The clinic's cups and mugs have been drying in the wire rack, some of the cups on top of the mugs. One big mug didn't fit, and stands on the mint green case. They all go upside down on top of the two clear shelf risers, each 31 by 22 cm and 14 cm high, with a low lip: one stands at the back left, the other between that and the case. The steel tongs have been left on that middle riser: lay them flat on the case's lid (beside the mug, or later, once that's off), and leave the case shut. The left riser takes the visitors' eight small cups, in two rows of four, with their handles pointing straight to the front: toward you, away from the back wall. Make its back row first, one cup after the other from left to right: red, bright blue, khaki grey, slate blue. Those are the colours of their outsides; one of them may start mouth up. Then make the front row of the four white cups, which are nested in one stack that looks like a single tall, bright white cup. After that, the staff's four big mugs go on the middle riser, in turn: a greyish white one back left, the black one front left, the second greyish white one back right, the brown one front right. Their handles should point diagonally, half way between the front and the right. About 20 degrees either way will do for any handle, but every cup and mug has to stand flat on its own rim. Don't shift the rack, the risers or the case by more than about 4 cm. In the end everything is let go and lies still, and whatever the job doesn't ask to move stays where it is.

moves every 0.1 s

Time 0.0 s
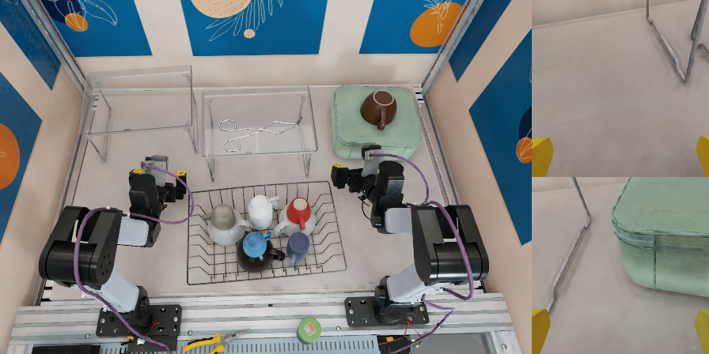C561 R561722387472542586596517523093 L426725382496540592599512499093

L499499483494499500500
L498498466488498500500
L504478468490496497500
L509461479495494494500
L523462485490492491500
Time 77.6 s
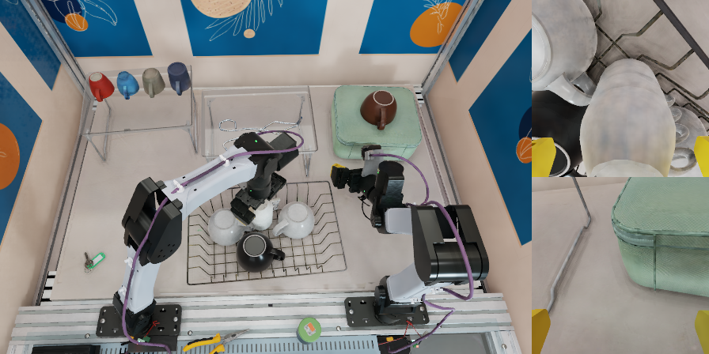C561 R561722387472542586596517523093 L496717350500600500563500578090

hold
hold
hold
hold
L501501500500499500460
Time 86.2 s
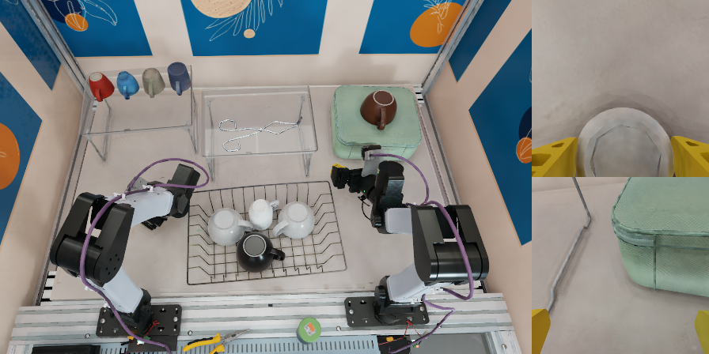C561 R561722387472542586596517523093 L417736359438572532546499589058

L500500500499500500460
L500500500499500500460
L500500500499500500460
L500498499
L499495498498501501490
L501479500496504499490
L504463503493507497490
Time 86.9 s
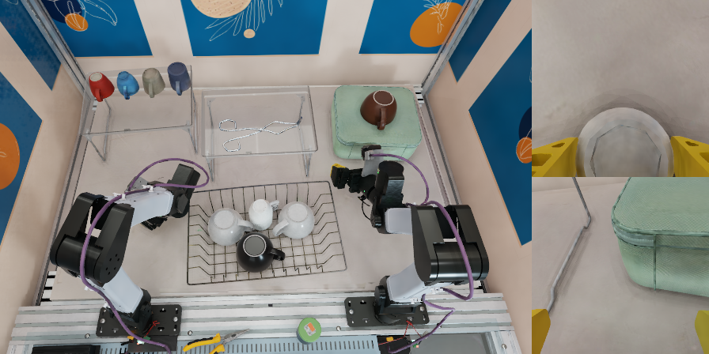C561 R561722387472542586596517523093 L417735358438572531547502588058

L513444515490515493490
L522429529489522488490
L528429542488529486490
L531437545486535486490
L533440548489541486490
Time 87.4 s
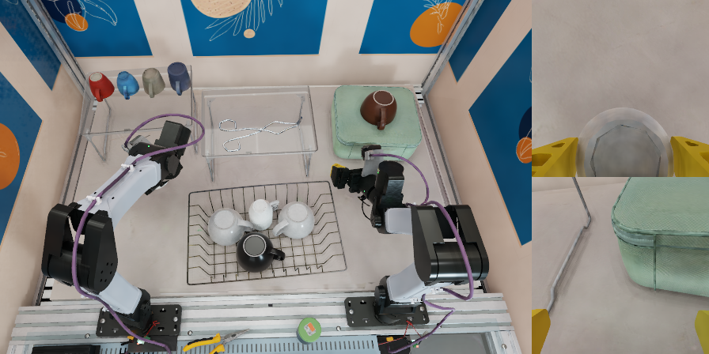C561 R561722387472542586596517523093 L425711375458582539568500573058

L535443551491545487490
L537443554496550488490
L539439558502554489490
L538437561509560492490
L538436564515564495490
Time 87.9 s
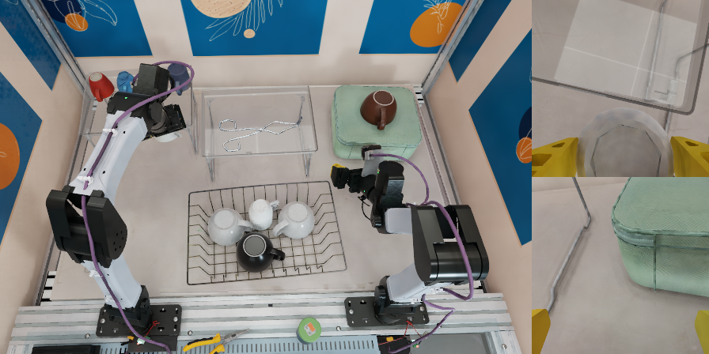C561 R561722387472542586596517523093 L434691396490586550594492532058

L535439566524565499490
L532440568531566502490
L525455560533558504490
L520463556534549504490
L515490539527535503490
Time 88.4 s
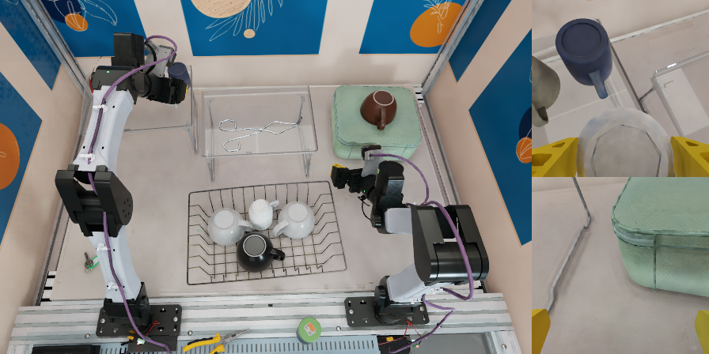C561 R561722387472542586596517523093 L438682421527573563593496465058

L512507530521524500490
L513504516517516498490
L514495508515511497490
L513480507516508496490
L512470507517507496490
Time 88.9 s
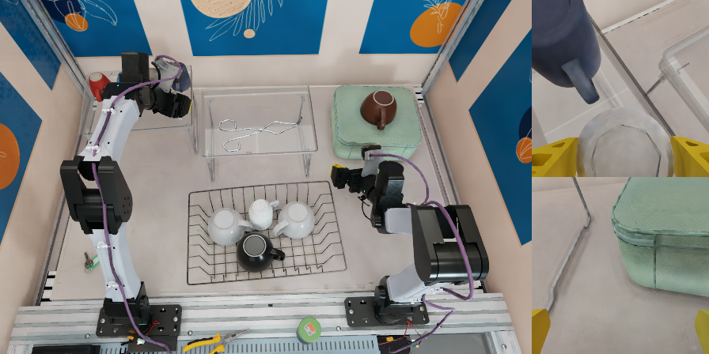C561 R561722387472542586596517523093 L439698423532573560589498455058

L512464506518507496490
L512462505518507496490
L505479501509503498490
L499501497500499500490
L499500497
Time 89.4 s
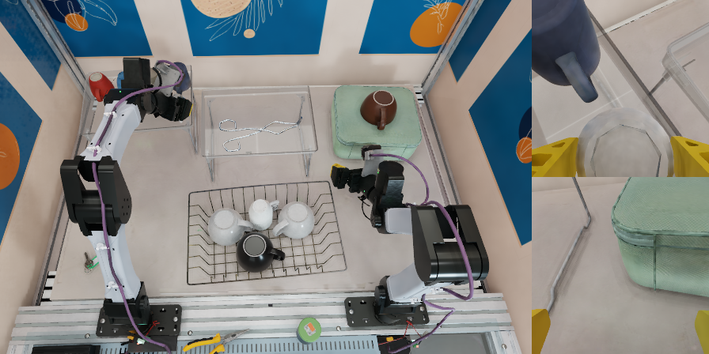C561 R561722387472542586596517523093 L439700423532572562589500454058

L500499497
L500498497
L500498497
L501498497
L501498497
L501498497
L500498497
L501498497
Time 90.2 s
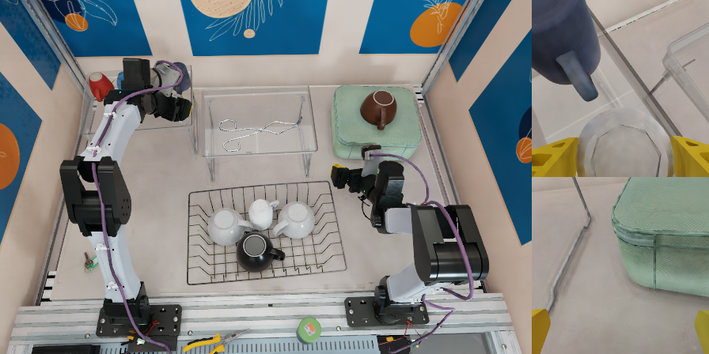C561 R561722387472542586596517523093 L439700423532572562589499455058

L501498498
L501498498
L500499498
L501499498
L501499498
L501499499
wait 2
L502485505505501500517
L502471510510502499517
L502471509510502500515
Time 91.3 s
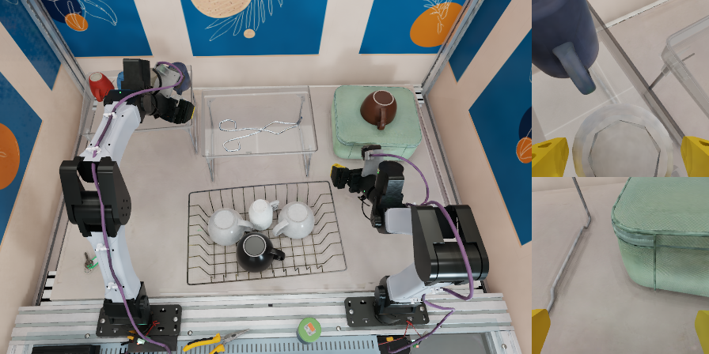C561 R561722387472542586596517523093 L439701422532573561589499455073

L502469511511502499500
L501450504512502500500
L498431498513503499500
L496422492513503499500
L494420490514502499500
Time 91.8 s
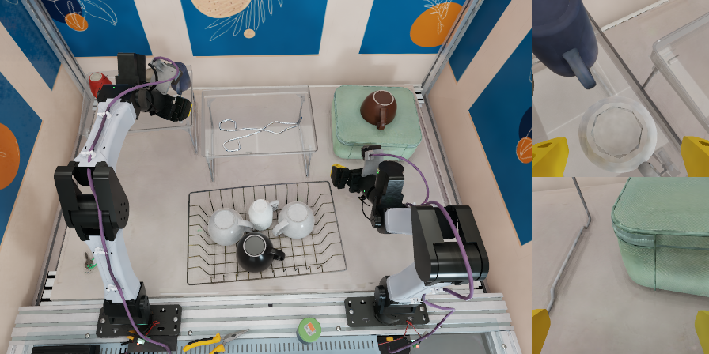C561 R561722387472542586596517523093 L438692418531573561589500455073

L497433484508498494500
L502447481502495489500
L522463477491486482500
L538472474483478477500
L557488471473470474500
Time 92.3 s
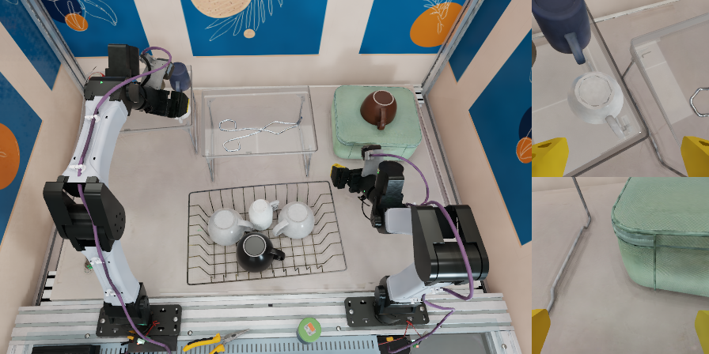C561 R561722387472542586596517523093 L442682407532577555594483469073

L569501468466466474500
L568506463464461477500
L563513461462458480500
L558520457461455486500
L556520453461453490500
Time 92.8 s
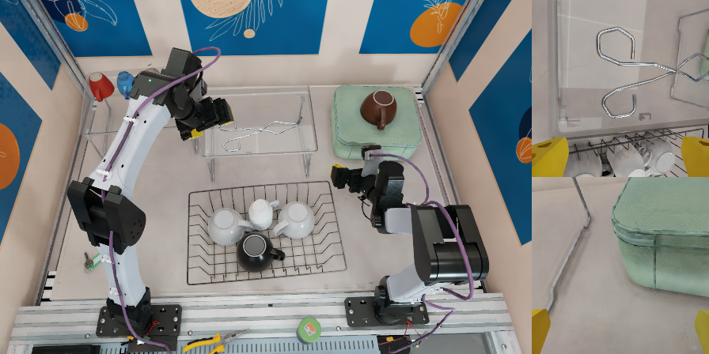C561 R561722387472542586596517523093 L471684387534590529589460521073

L551519449464451496500
L548519446466449500500
L541524444469449506500
L538529445472450511500
L530535455478460513500
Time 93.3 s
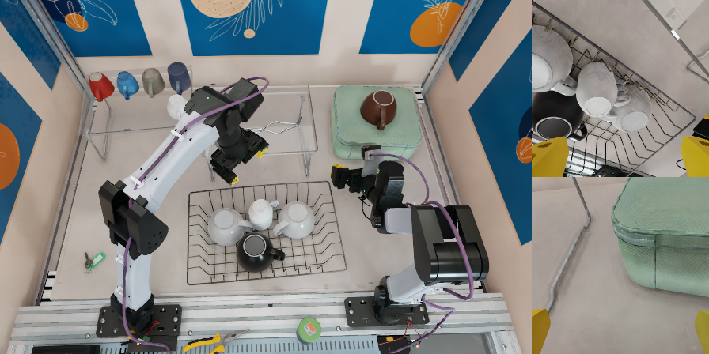C561 R561722387472542586596517523093 L491691361520598504566484574073

L525541465483470512500
L514544479489482509500
L507547488492492506500
L506533501498496502500
L511516509502498498500
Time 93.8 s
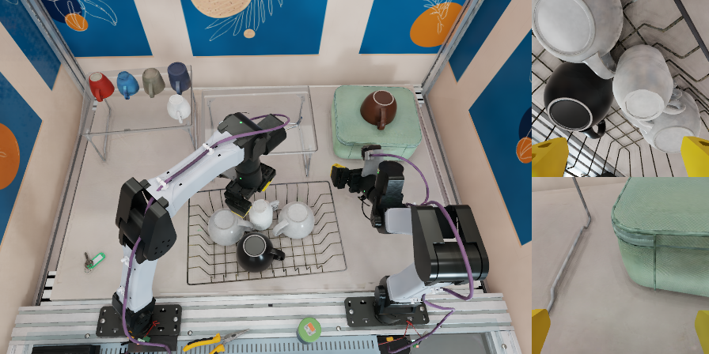C561 R561722387472542586596517523093 L493705349507599489555505584073

L513504513505498496500
L511502512504498496500
L510502511503498497500
L509502510503498497500
L508502508502498498500
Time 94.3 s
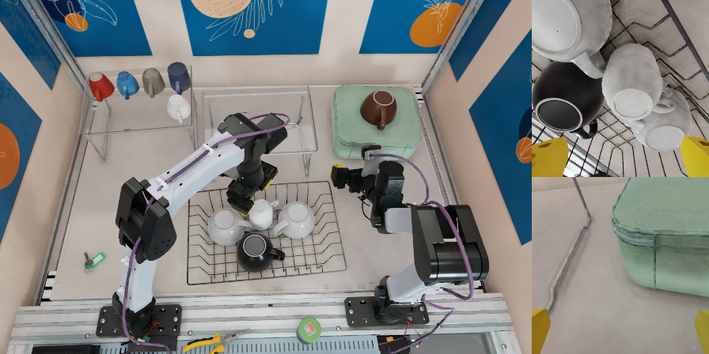C561 R561722387472542586596517523093 L494706350509599491554502584073

L506502507
L504502505
L503501504
L502501502
hold
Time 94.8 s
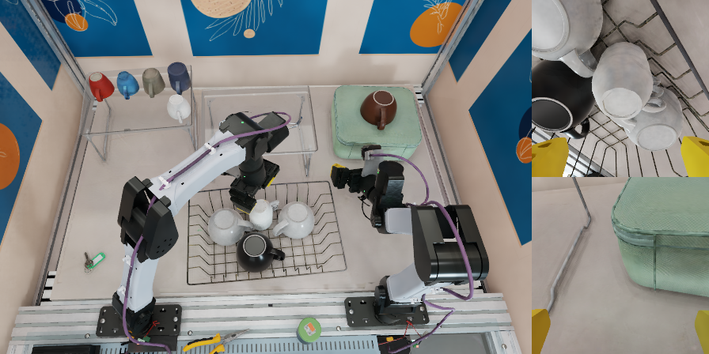C561 R561722387472542586596517523093 L496706352511599493553500585073

hold
hold
L503504501502503498500
L506509501504506496500
L505513500504507497500
L502515497503507498500
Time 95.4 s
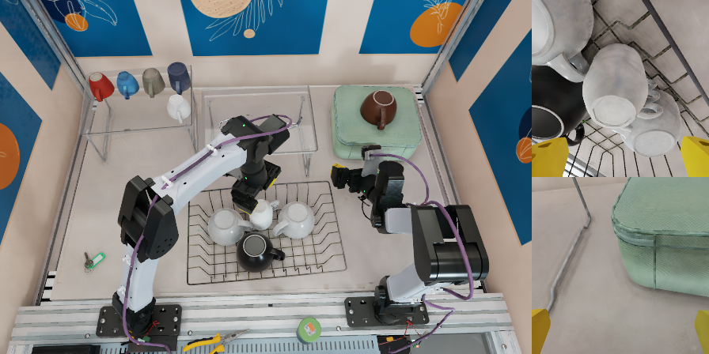C561 R561722387472542586596517523093 L497710353512599494554498584073

L501512496503507498500
L501511496503507498500
L501511495502506498500
L501510495502505498500
L501513495501503499500
